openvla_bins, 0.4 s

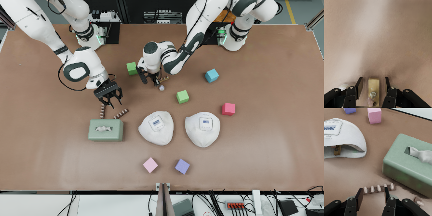R -269 -19 1013, 29 74 60, -87 47 -17, 46. L -51 -178 1170, 1 33 94, -42 -86 30, 46. Camera 1065, 0 -32 -95

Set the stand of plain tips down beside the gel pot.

128 128 128 128 128 128 132 129 120 108 128 128 128 132
